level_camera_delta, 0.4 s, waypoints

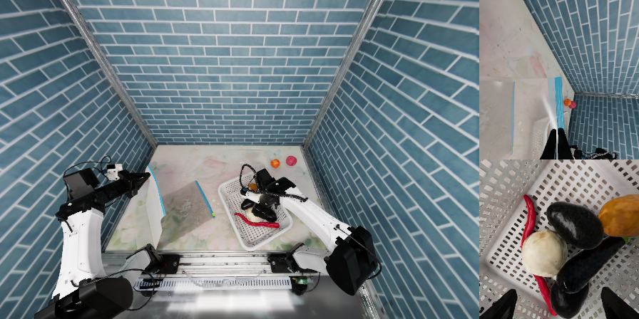R 97 680 272, -20 97 11, 43 -2 90, 81. L -388 516 341, 44 40 80, 37 -90 24, 3. Camera 801, 0 77 64, 100 -1 0

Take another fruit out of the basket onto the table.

R493508481498491502501 L500500500500500500497
